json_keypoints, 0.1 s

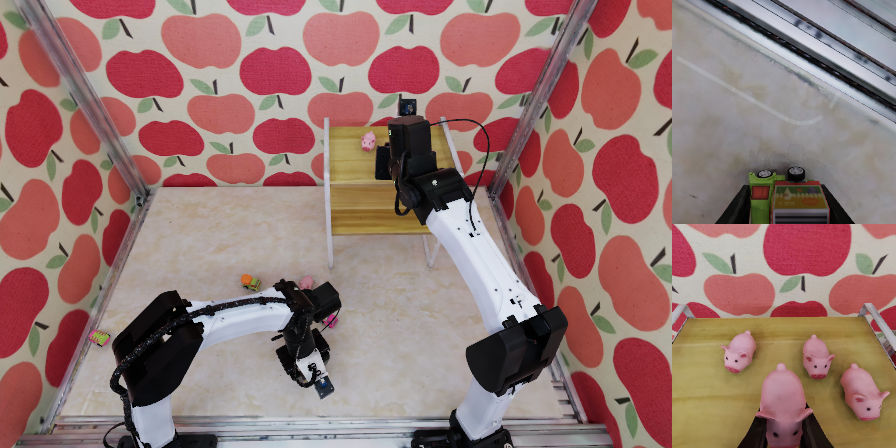R 490 -178 386, 91 -3 -42, -3 -100 -1, 22. L 149 12 36, -30 -16 -94, -49 87 1, 47. Camera -110 -40 890, 63 -1 -78, -2 -100 0
{"right": {"points": [381.2, -174.6, 436.5, 490.7, -157.0, 386.2, 489.3, -198.6, 385.9]}, "left": {"points": [185.0, 31.0, 149.2, 132.4, 41.2, 36.8, 165.2, -16.9, 36.0]}}

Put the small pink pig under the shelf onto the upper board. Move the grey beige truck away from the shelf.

{"right": {"points": [399.2, -168.2, 404.4, 506.8, -153.1, 350.0, 505.5, -190.9, 350.1]}, "left": {"points": [188.1, 27.0, 132.8, 136.0, 36.3, 20.3, 167.9, -20.0, 19.6]}}
